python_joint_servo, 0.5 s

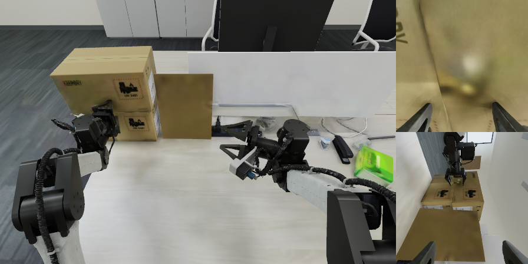R joints 2 104 60 42 -70 -90, 428 -61 242, 31 95 0, 2 0 100, 75. L joints 15 126 79 46 13 -89, 615 350 188, 100 2 -1, 1 -2 100, 74. Camera 4 -4 693, 71 3 -71, 3 -100 -1
right.servo_j([0.027, 1.811, 1.052, 0.736, -1.227, -1.575])
right.gripper.move(0.075)
left.servo_j([0.257, 2.196, 1.384, 0.806, 0.235, -1.555])
left.gripper.move(0.074)

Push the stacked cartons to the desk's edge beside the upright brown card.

left.servo_j([0.263, 2.183, 1.313, 0.806, 0.232, -1.558])
left.gripper.move(0.075)
